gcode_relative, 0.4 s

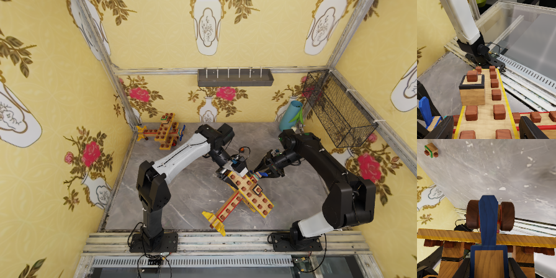R 233 -154 207, -12 72 -68, -48 -65 -60, 31. L 163 -60 279, -56 -66 -51, -64 73 -24, 62. Camera -141 58 882, 65 1 -76, 0 -100 -2

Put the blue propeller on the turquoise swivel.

T1 G91 G1 X-7.7 Y3.6 Z0.9 A0.4 B1.7 C0.0 S0.0
T2 G91 G1 X4.5 Y-4.6 Z5.7 A-2.2 B-2.6 C-0.2 S21.4
